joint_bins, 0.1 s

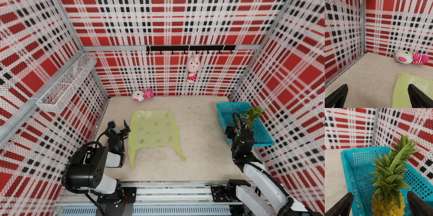R joints -3 53 20 18 27 -5, 313 -395 180, 84 -49 -23, -45 -87 21, 82. L joints -1 91 12 78 -18 -6, 364 350 145, 96 29 -2, 29 -95 10, 95. Camera -53 57 795, 64 0 -77, -1 -100 -1

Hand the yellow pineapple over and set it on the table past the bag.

126 128 127 128 128 128 220 128 128 128 128 128 128 255
